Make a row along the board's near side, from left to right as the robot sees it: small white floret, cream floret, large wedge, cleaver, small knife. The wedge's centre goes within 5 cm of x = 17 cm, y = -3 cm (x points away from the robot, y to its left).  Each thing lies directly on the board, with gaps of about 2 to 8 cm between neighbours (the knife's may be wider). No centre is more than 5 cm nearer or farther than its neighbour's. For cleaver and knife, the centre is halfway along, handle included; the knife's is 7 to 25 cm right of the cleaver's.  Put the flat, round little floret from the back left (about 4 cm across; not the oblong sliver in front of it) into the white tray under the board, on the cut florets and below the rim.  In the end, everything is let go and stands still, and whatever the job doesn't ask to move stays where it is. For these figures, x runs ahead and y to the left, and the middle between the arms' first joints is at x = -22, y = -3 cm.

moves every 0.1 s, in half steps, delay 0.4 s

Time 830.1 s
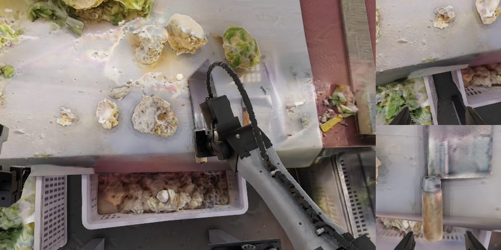C575 R540674280496598521599501511053 L431647259505591540599500488057

R538388492527508501500
R524434496516504500500
R511474499507502498500
R507484503
R505482509507500501500
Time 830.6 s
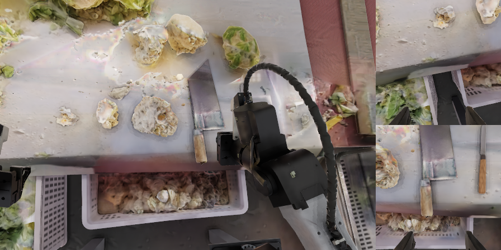C575 R548646277496591541600502506053 L431647259505591540599500488057

R504480511507500501500
R504480511507500501500
R501482508507500501500
R501490506
R500494503
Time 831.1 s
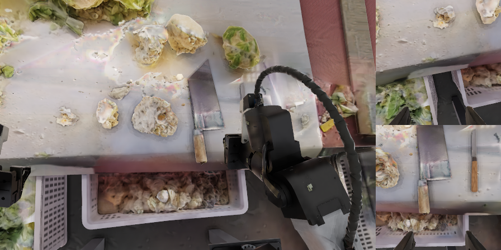C575 R550643276497591542600501505053 L431647259505591540599500488057

R500494503
R500494503
R500494503
R499494502
R499496502
R499496502
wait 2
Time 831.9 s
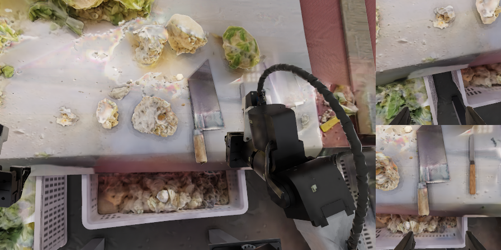C575 R550641277497590544600501505053 L431647259505591540599500488057

hold
hold
hold
hold
hold
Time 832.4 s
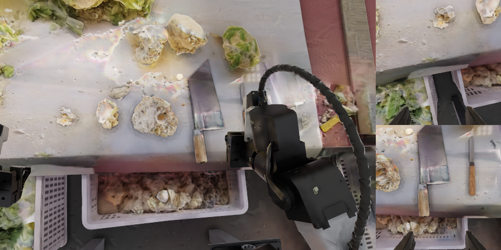C575 R550640277497589545600501505053 L431647259505591540599500488057

hold
hold
hold
hold
hold
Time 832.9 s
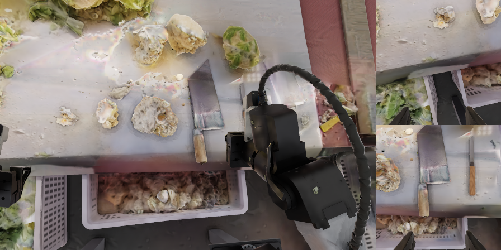C575 R550640277497589545600501505053 L431647259505591540599500488057

hold
hold
hold
hold
hold
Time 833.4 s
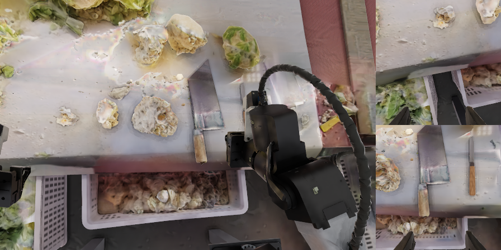C575 R550640277497589545600501505053 L431647259505591540599500488057

done
